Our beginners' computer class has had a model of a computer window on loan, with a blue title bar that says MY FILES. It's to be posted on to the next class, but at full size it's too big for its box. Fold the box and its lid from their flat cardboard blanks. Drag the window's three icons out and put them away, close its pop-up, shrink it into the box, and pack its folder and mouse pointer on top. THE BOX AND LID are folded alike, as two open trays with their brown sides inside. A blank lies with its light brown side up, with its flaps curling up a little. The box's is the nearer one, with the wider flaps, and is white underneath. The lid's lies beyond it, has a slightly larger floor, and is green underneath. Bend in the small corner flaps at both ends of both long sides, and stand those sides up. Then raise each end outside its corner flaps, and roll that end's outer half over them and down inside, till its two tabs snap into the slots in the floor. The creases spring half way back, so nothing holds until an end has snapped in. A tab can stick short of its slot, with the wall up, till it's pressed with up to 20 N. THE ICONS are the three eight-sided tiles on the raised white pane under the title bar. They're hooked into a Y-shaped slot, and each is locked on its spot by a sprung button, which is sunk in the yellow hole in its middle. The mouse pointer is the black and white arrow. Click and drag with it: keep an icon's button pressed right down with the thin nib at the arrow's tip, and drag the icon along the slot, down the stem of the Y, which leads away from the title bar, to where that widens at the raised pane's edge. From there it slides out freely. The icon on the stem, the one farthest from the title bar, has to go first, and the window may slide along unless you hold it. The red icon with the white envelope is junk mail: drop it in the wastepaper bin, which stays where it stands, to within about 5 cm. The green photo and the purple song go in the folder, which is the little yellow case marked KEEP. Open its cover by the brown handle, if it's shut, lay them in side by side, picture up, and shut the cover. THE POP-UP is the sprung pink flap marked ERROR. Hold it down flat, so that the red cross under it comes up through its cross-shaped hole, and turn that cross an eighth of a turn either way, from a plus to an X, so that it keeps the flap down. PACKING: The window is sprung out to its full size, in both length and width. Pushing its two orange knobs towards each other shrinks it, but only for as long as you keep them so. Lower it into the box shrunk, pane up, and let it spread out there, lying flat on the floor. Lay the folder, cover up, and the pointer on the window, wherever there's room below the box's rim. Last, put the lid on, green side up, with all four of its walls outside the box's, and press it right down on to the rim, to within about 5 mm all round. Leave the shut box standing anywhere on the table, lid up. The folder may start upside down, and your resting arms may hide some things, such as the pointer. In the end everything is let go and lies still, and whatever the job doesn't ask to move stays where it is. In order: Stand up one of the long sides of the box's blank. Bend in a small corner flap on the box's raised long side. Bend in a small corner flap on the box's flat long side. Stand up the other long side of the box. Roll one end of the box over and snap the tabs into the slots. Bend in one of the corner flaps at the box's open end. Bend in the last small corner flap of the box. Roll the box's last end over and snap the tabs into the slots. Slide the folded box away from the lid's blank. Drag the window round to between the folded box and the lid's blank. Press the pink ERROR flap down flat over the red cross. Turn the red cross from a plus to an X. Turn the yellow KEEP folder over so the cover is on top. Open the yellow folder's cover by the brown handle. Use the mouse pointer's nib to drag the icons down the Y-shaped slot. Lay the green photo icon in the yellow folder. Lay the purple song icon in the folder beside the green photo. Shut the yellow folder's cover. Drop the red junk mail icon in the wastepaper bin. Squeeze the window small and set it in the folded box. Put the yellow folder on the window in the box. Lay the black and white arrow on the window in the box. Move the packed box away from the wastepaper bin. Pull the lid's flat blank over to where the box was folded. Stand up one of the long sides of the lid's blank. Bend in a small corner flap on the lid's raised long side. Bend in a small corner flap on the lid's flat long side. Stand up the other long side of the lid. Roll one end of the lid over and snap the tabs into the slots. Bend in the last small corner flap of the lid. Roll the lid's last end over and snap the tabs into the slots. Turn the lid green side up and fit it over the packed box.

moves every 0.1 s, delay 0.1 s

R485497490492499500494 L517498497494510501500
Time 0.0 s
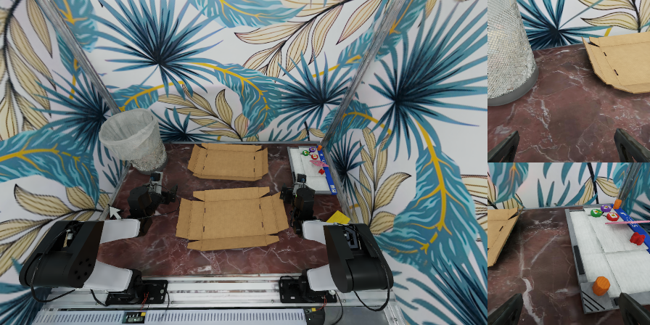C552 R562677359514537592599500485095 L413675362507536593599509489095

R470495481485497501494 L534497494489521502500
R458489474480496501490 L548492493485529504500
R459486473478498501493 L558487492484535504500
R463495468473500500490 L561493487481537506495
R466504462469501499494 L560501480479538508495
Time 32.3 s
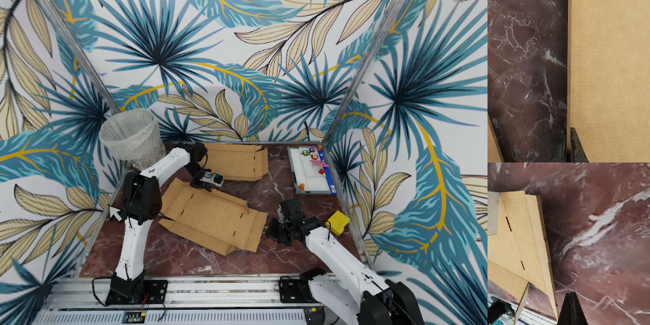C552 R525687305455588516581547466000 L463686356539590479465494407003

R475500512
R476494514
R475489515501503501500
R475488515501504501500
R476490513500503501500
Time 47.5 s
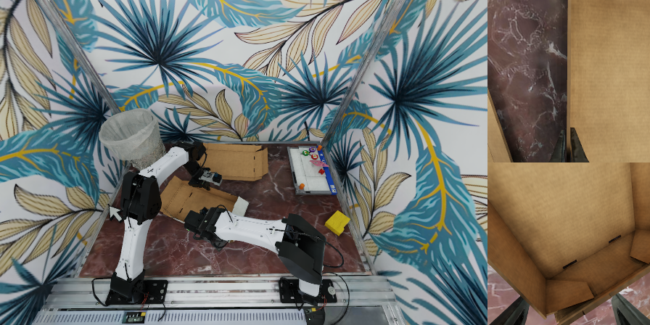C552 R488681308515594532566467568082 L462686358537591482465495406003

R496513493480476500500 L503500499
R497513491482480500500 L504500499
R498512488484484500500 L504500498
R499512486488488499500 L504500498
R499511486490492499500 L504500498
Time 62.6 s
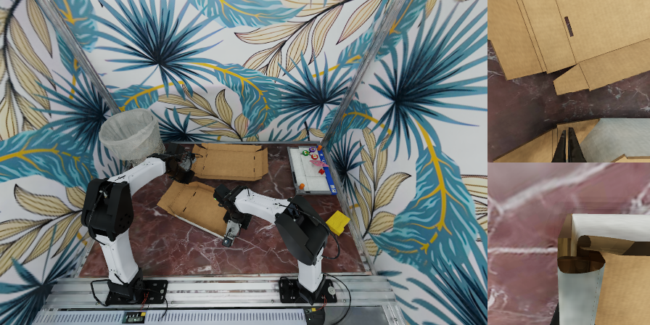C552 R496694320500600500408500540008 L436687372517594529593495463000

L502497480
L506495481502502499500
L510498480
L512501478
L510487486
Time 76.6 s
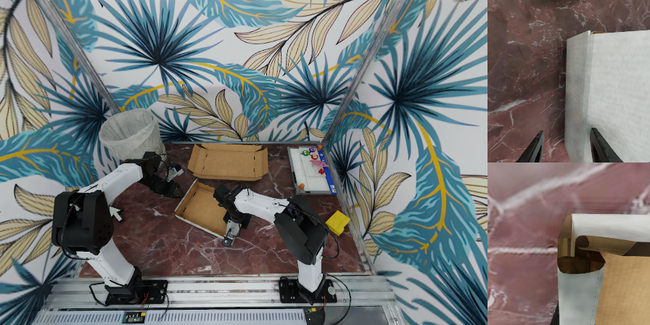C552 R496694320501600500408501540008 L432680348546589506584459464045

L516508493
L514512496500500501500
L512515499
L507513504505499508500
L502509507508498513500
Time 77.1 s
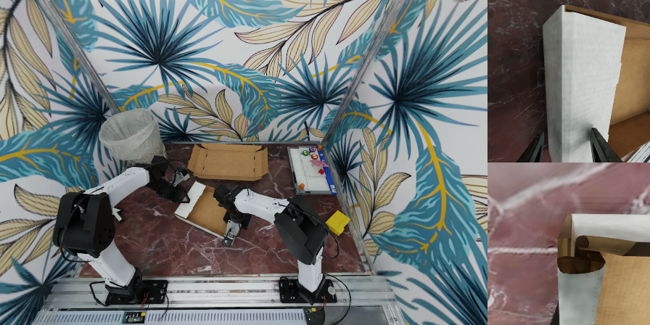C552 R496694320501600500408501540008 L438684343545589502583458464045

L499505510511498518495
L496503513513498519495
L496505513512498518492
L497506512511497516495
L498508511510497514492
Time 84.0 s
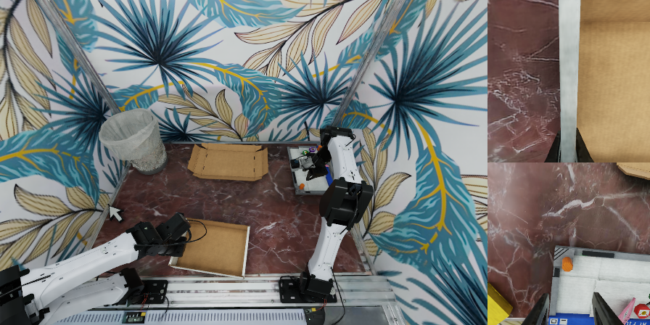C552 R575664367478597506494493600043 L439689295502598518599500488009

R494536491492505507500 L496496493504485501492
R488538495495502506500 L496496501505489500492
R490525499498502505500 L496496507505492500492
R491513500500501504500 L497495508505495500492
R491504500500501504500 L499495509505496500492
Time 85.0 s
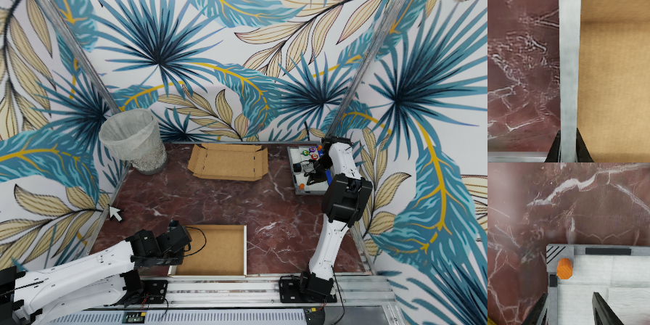C552 R578678368475597504500496600043 L437690289498599517600502500009

R490500493497501504500 L503501512506498499514
R490500493497501504500 L503498512506498499507
R490500493497501504500 L503498512506498499505
R490500493497501504500 L501498510505498500500
R491500493497500504500 L500498510505498501500
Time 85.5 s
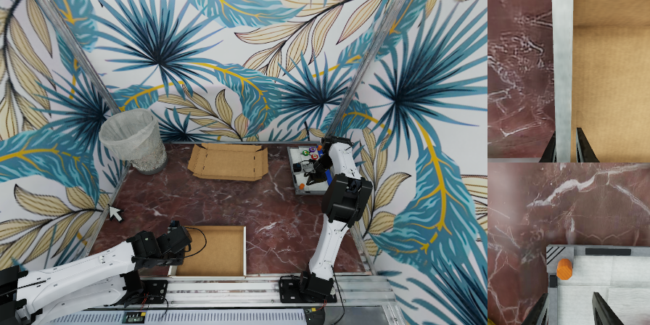C552 R578678368474596503501497600043 L438691289500598518600500500016

R492499494498500503500 L500498509505498501500
R495498496 L500498509505498501500
R497498496 L500497509505498501515
R498497497 L500497509505498501515
R498497497 L500497509505498501508
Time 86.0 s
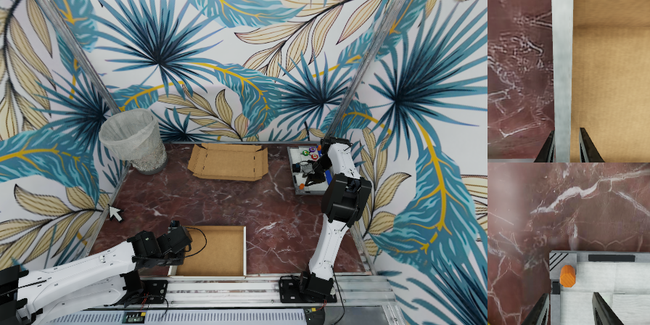C552 R576678367471596502501498600043 L438691289500598518600500501026

R498497497 L499497509505498501500
R498497497 L499497509505498501500
R499497497 L500497509505498501500
R499497497 L500497509505498501500
R499496498 L500497509505498501500
R499496498 L500497509505499501500
R499496499 L500497509505499501500
R499496499 L500497509505499501500
R499496499 L500497509505499501500
R500496499 L500497509505499501500
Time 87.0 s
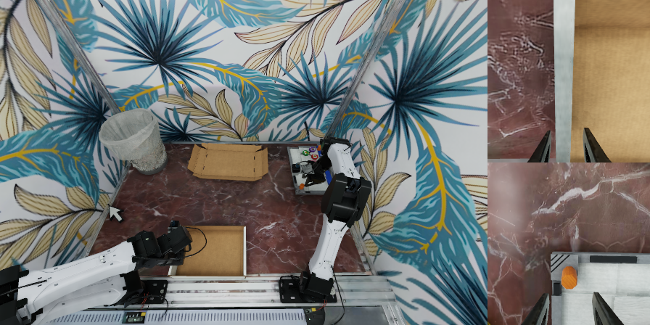C552 R575679367471596501501499600043 L438691289500598518600500501030

R500496499 L500497508504499501500
R500496499 L500498506503499500500
R500496499 L501498504
R500496499 L501498503
R500496499 L501498502
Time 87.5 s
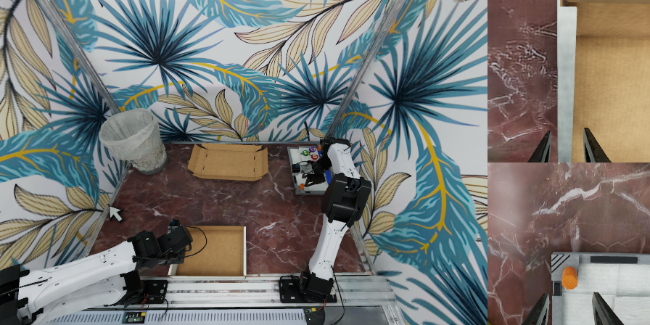C552 R575679366471596501501499600043 L438691291499598521600501502030

R500496499 L501498502
R500496499 L501498502
R500497499 L501498502
L501498502
L501498502
L501498502
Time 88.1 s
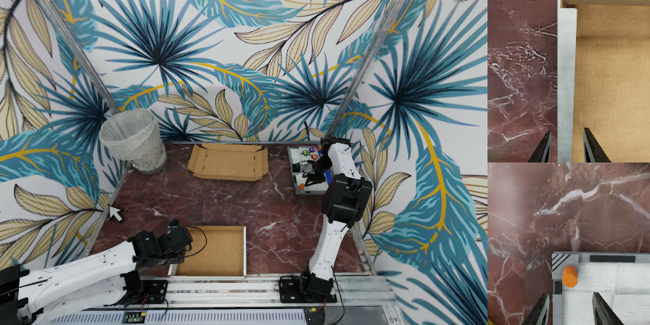C552 R575677366471596502501498600043 L438691291499598522600501502030

L501498502
L501498501
L501498501
R499509501 L501499501501500499485
R498517502 L500499501501500499485
R498524504500501500500 L500500501500500500477
R498526508 L499501500500500500484
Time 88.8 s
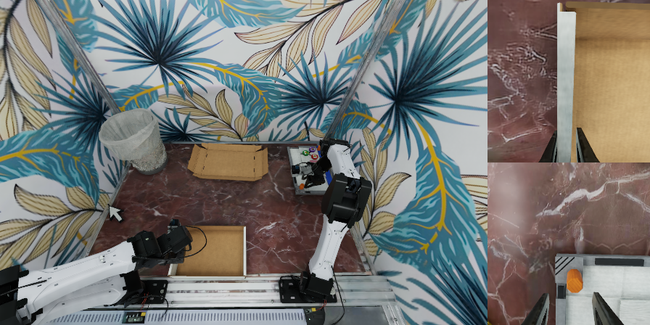C552 R575680365470595499501501600043 L438691291499597522600501502012

R499525510503501499500 L499501500500500500492
R500524510503501499500 L499501500500500500492
R501522509 L499499501499500500492
R501521509 L499497501
R501517508 L499497501
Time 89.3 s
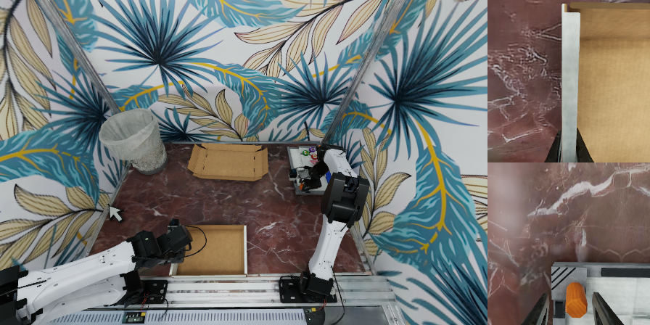C552 R574688365471596500502500600043 L438691292499597522600501503009

R501513508 L501495502500500500492
R501510507 L501494503
R501510505500500500486 L501495505
R500510504500500500486 L501497507
R500509504500500500477 L501499508
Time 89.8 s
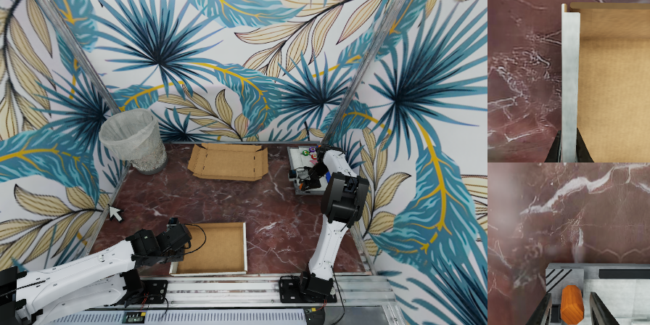C552 R574689366471596502502499600034 L437690293498597523600500505009

R500510504500500500485 L502500508
R500510503499500500477 L503502506
R500509503499500500481 L503504504
R500509503499500500481 L503504502
R500509503499500500481 L502503500
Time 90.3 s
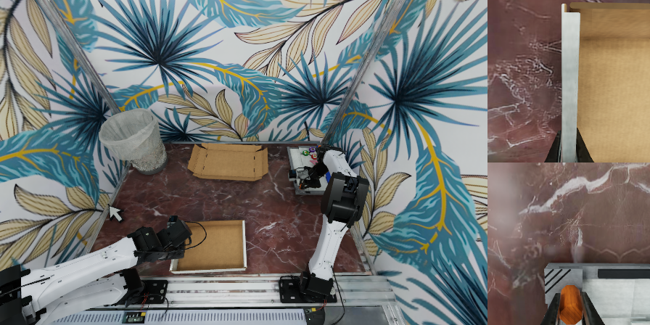C552 R574689366471596502502498600020 L437690295498597523600501505009

R500509503 L501503499
R500510503 L501503499
R500509503 L501503499
R500509503 L501503499
R500509503 L501503499
R500509503 L501503499
R500509503 L500502498
R500509503 L500502498
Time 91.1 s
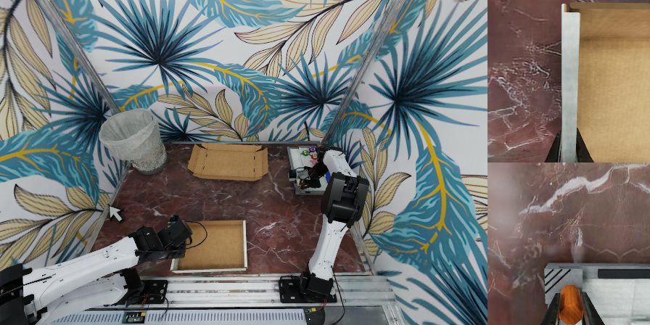C552 R574689366471596502502498600020 L438690295498597523600501504009

R501509503 L499502498
R501509502 L499502498
R501509501 L499502497
R501509500 L499502497
R501509500 L499502497
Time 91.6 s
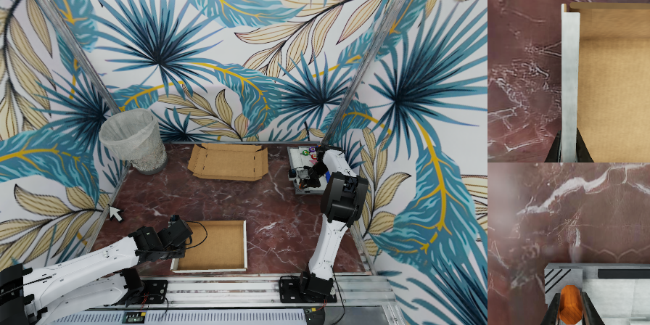C552 R574689367471596502502498600020 L438691296498597523600501503009

R501509500 L499502497
R501509500 L499502497
R496504499 L499502497
R492499498499501500490 L499502497
R484499495499503500490 L499501497
R477500492499505500490 L499501497
R468500488499507500490 L499501497
R463500485499508500490 L499501497
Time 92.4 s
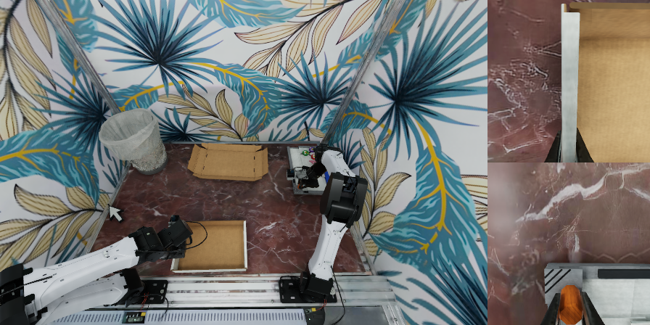C552 R571689366471596504506498600020 L438691296499597523600501503009

R460500483499510501490 L499500497499500500514
R460500482498511501490 L499500497499500500507
R462500482498513501490 L499500497499500500520
R464500482498515501490 L499500498499500500512
R466500482498516501490 L499476497499500500508
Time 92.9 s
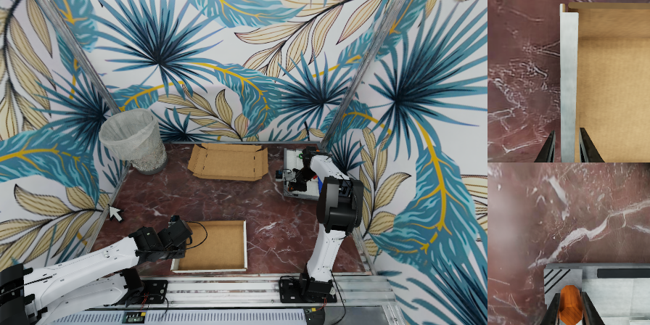C552 R558689363472596509518496598020 L438691295499597523600500503026

R467500483497518501490 L499452497
R500500500500500500490 L500500500
R500500500500500500490 L500500500
R508500505500495500490 L494515494497500503500
R506500500501496499490 L501495500
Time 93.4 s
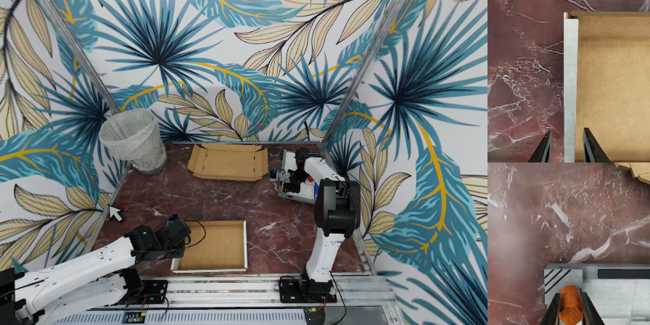C552 R553689362472596509525498597020 L437688294498598522600502503030

R506500500501497499490 L505492504502500498500
R506500500502497499490 L506492504502500498500
R506500500502497499490 L505493504
R506500500502497499490 L505493504
R506500500501497499490 L504493504
R506500499501497499490 L504493504
R504500500 L504493504
R501500500501499500490 L505493504
R500500501500500500490 L505493504
L504495503
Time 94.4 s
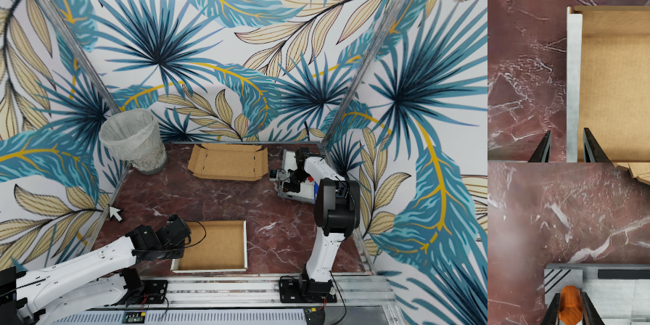C552 R553689362472596509524498597020 L437688295498598522600501503030

L502496502
R502500501 L502497502
R502500501 L502497502
R502500501 L502497502
L502497502
L502497502
L502497502
L501497501
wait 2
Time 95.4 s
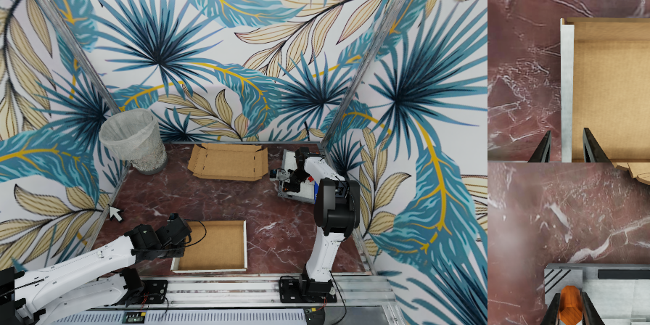C552 R553689362472596509524498597020 L438686295499597523600500503030

hold
hold
hold
L500500500
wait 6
R498500499500501500490 L500477500
R496499499500502500490 L500454500
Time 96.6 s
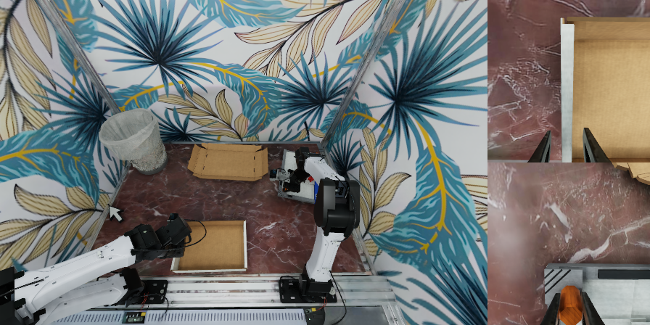C552 R553689362472596509524498597020 L438686295499597522600501503030

R493499498500504500490 L498440504501503499500
R491500497500507500490 L492440504501506500500
R486499496500510500490 L483460512501518503500
R481499495500513500490 L480475522502529505500
R477500494500515500490 L482484530504538505500
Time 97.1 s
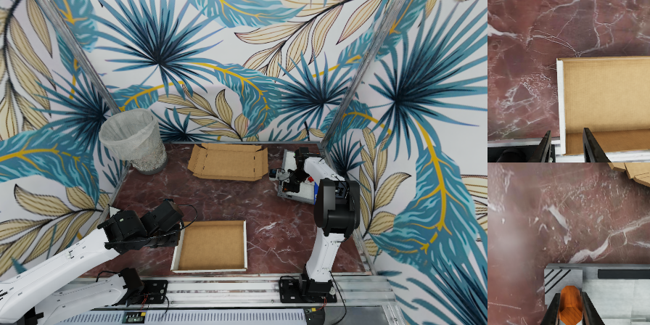C552 R552689362472595510528498596020 L439664301504596528600497498030

R476500493499515500490 L490483535506546502500
R500500500500500500490 L500500500500500500500
R500500500 L500500500500500500500
R502500499 L501504494499497500500
L491502503500497500500
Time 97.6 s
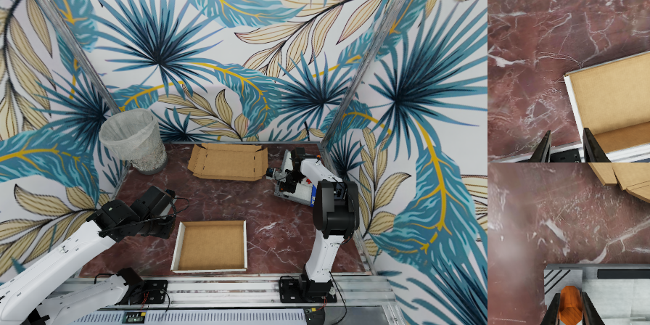C552 R549689363473595513534497594020 L435660307506596528598500478030

L496501501
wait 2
R500500499500499500490
R500500501
R500500501500500500490
L500502499
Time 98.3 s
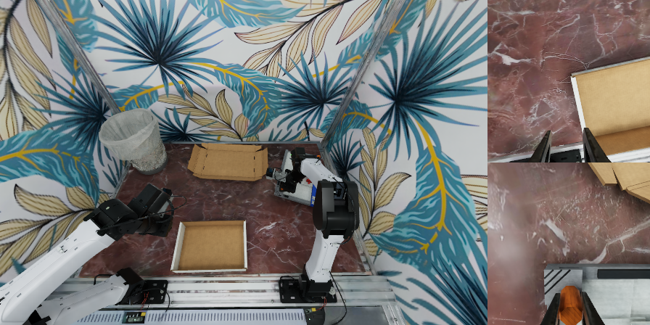C552 R549689363473595513533497594020 L433660308505596529598500481030

L500503499
L500503500
L501502500
L501502500
L501502500
L501502500
L501502500
L501502500
L501502500
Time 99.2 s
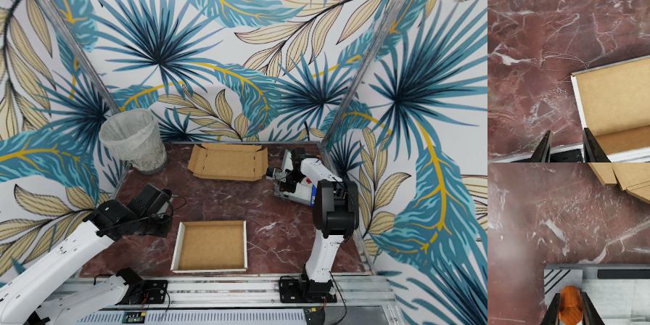C552 R549689363472595513533497594020 L433660307505596529598501480030

hold
hold
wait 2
R498497499500502500490 L500497510502506499500
R495495499500503500490 L500494520504512499500
R491495497500506500490 L500492528505518498500
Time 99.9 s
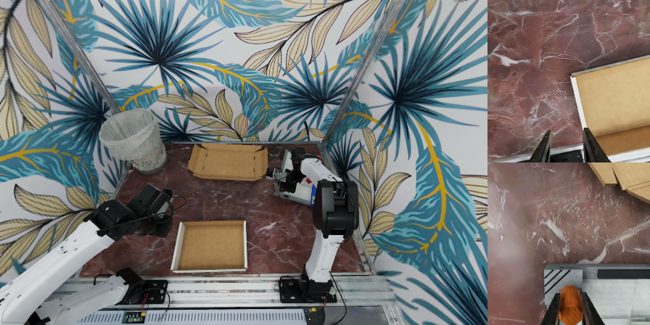C552 R549689363472595513533497594020 L433661308506595529598500478030

R488495496500509500490 L503490532507523498500
R481496494500514500490 L506487534508526497500
R476496492500517500490 L507485535510528496500
R475496490500520500490 L509486533510528495500
R475495491500521500490 L509489531510528493500
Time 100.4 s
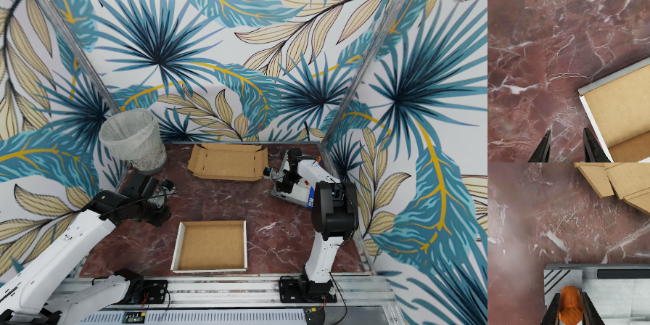C552 R544689362474595516541496591020 L430659319515594532591500458030

R477496491499522500490 L510491529510528492505
R480496491499523500490 L510491529511527491505
R482496491499524500490 L512490530511527491505
R483496490499525500490 L512488530511527490500
R483496491499525500490 L512488530512527490500
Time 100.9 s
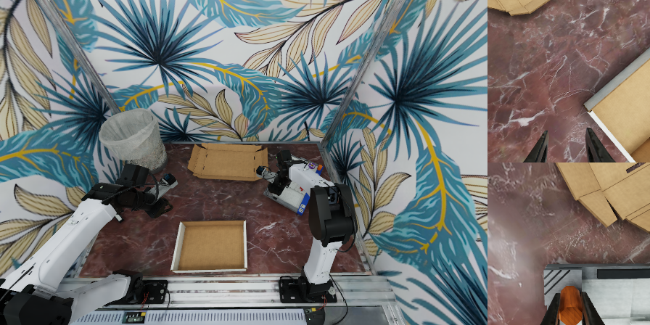C552 R536689361477595521557496582020 L431659327531590532576497435036

R484496491498525500490 L511489529512527490500
R485496493498525500490 L511489527511527490506
R486496493499526500490 L511489527511527489506
R487495494499526500490 L510489527511527489505
R487496495499527500490 L510490525511526489500
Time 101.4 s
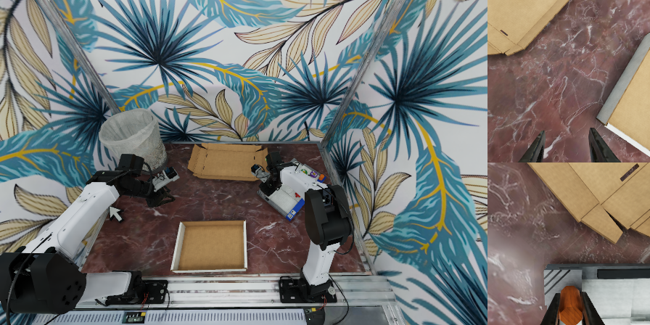C552 R528689360481595525573497568020 L431659337548583529555497417042

R488496497499527500490 L510491516508520491500
R489495499499527500490 L509492506505514493500
R490495501500526500490 L509492499503508494500
R491495503500524500490 L507492499501505495500
R493495503500522500490 L505493500500503496500
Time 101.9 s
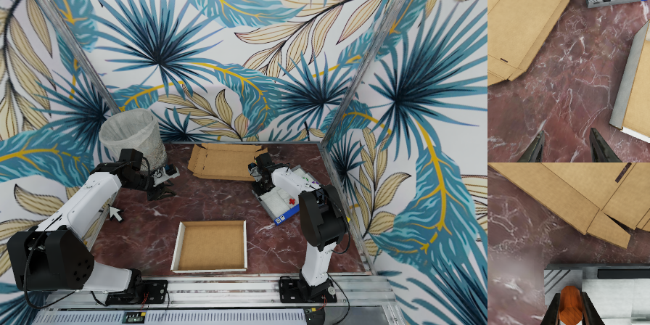C552 R522689360487595527586497550020 L432658342557578526540501408043

R494495503500521500490 L505493500500502496500
R495495503500520500490 L504494501500502496500
R497495501500517500490 L504494501500502496500
R498495501500515500490 L504494501500502496500
R498495500500514500490 L505494501500502496500
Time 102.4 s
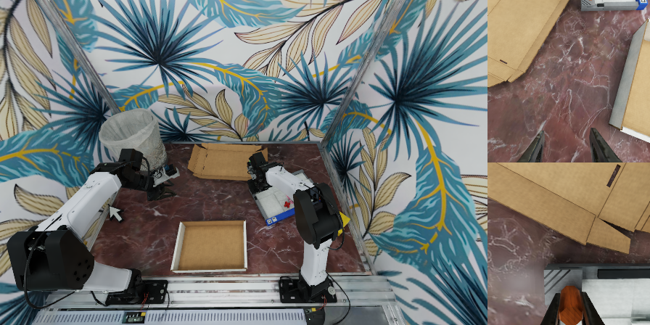C552 R519689361491595529593497537020 L433658342557578525539502408043

R499495500501513500490 L505494501499502496500
R500495499501511500490 L504494501499501496500
R501495498501509500490 L504494501499501496500
R501495499500508500490 L504495501499501496500
R501495499501508500490 L504494501499501496500
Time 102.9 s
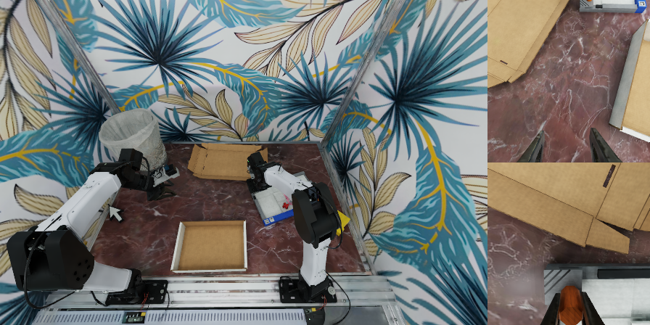C552 R518689361493595529595497532020 L433658342558578525538502408043

R501495499500508500490 L504495501499501496500
R502495498501508500490 L504494501499501496500
R502495498501507500490 L505494501499501496500
R502495498500507500490 L504494501499501496500
R502495498500507500490 L504494501500501496500
R502495498501507500490 L504494501500501496500
R502495498501507500490 L504494501499501496500
R502495498501507500490 L505494501499501496500
R500497500500509500490 L504494501499501496500
R498498503500511500490 L504494501499501496500
R496498505500514500490 L505495501499501496500
R494498506501515500490 L504494501500501496500
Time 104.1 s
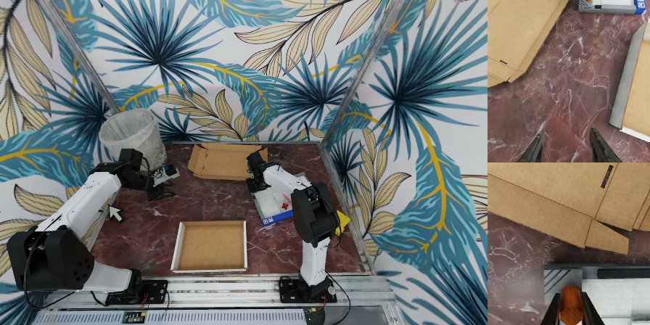C552 R517689362494595529596497529020 L433658342558578525538502408043

R491498506501517500490 L504494501500501496500
R487498507501518501490 L504494501500501496500
R482498507500518501490 L504494501499501496500
R479498507500517500490 L504494501500501496500
R475498504500516501490 L504495501500501497500
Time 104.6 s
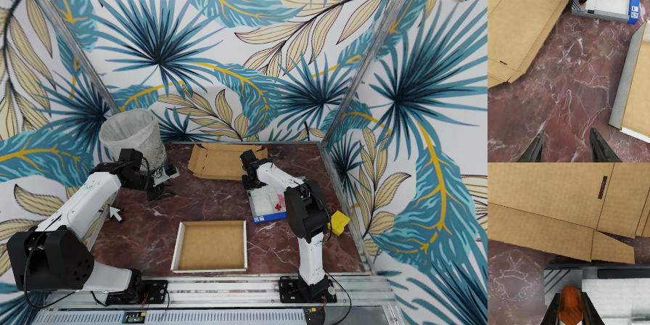C552 R512689365499595530599497514020 L433657342558577525538501408043

R474498501500514501490 L504496501
R472498499500512501490 L503497501
R471498499500511501490 L503496501
R469497498500509501490 L503497501
R469497497500508501490 L503497501
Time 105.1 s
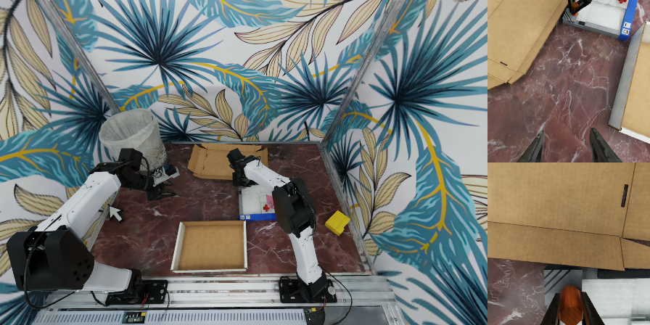C552 R502689367502595530600497503020 L433657342558577525538501408043

R469497496500507500490 L503497501
R468497495500506500490 L503497501
R470497495500505500490 L503497501
R474498494500504501490 L503497501
R480498495499504500490 L502498501
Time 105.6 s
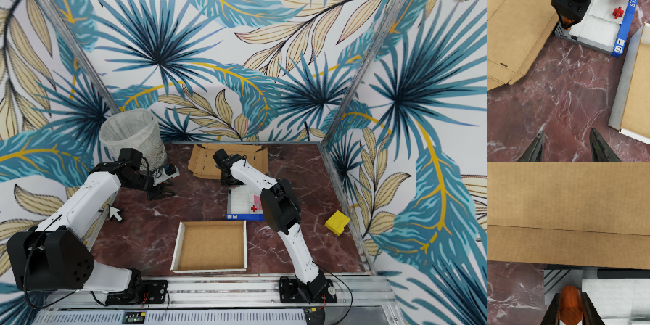C552 R489689367504595530600497499020 L433657342559576525538501408043

R487498495499504500490
R488498495499503500490
R489498494
R488497495
R487498494
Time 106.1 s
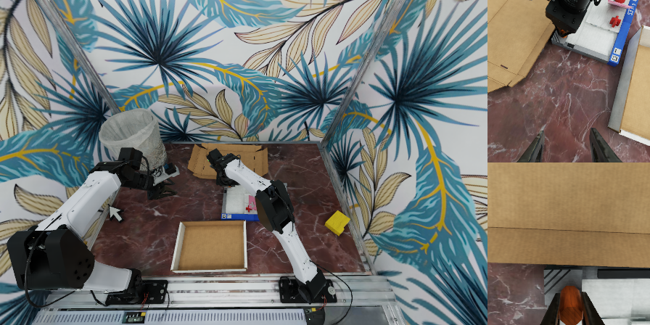C552 R485689368504595530600497496020 L434656342560576525538501407043

R490498493
R490497493
R489497494
R489497494
R492498494
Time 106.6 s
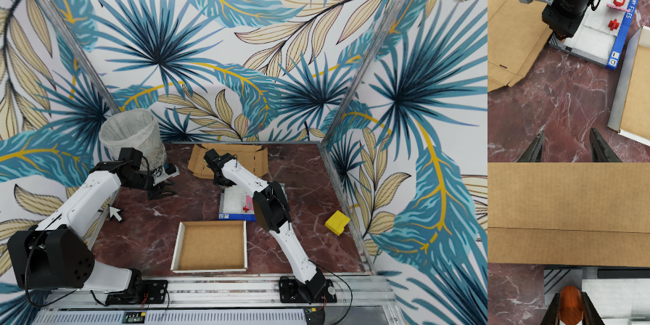C552 R482689368504595530600497496020 L434656342560576525538500407043

R495498494
R495497495
R495497495
R495497495500501501506
R495497495
R495497495
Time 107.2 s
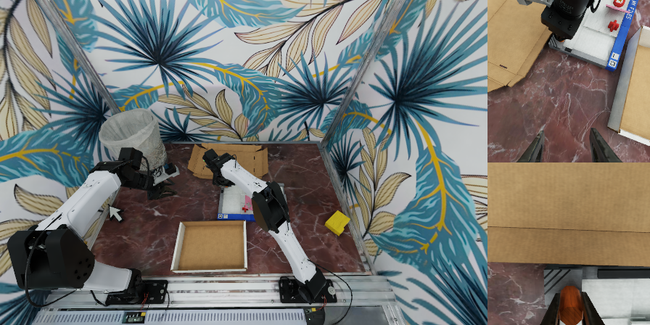C552 R481689368504595530600497496020 L434656342560576525538500407043

R496498494
R496498494
R496498494500501500514
R496498494500501500511
R496497494500501500507
R497496497
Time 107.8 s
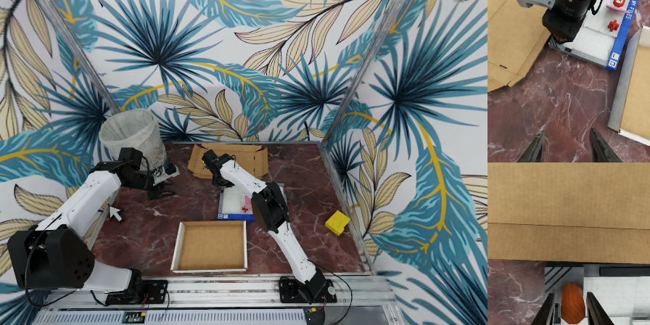C552 R481690367505596529600496497031 L434656342560576525538500407043

R499494499
R499494500
R498494500501502502515
R499494500501502502515
R499493501501502502508
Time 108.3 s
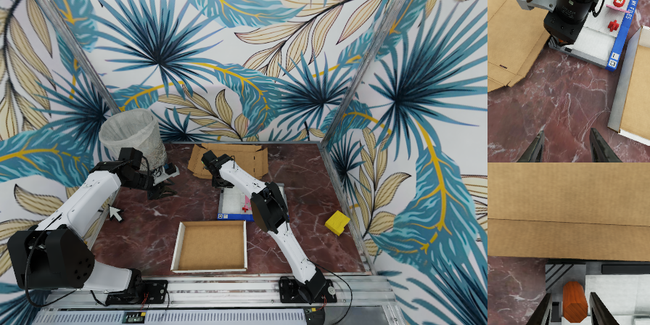C552 R480690366505596528600496497041 L434656342560576525538500407043

R499493501
R499493501
R499493502
R499493502502502501500
R499493502
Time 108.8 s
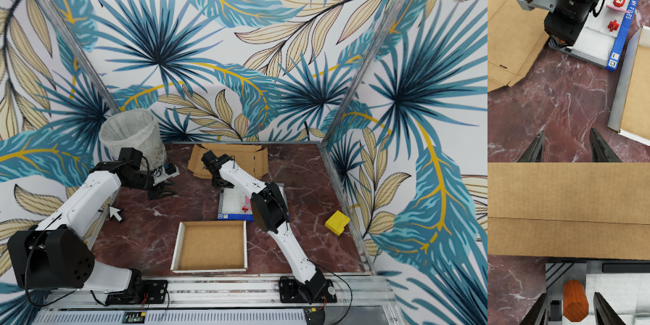C552 R480690366505596528600496497045 L434656342560576525538500407043

R499493502
R499493502
R499493502
R499493502
R499493502
R499493503
R499493503
R499493502
R499493502
R499493502
R499493502
R499478502
R500463501
R500450501
R501463499
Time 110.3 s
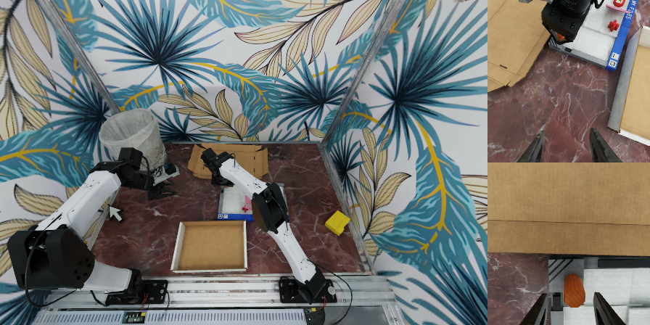C552 R480684366504596529600498495045 L434656342560576525538500407043

R515475492500501498500
R528485487498501496500
R530481488500501496500
R533462496506502501507
R538454502511503504507
